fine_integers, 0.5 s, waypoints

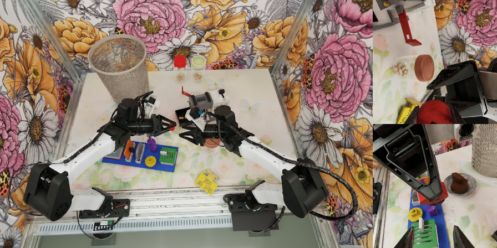R 246 -29 201, 22 92 -33, 94 -30 -19, 44. L 263 22 218, 19 -91 -37, -19 -40 89, 34. Camera -155 -19 937, 51 -2 -86, -4 -100 0
24631,-2870,20084,-17395,-11044,-10557,4419,26259,2168,21780,19607,-715,3151,3378

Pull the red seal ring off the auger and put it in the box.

22012,-2457,15958,-23530,-4464,-8659,4356,27639,4839,23275,21004,-5031,6395,2807
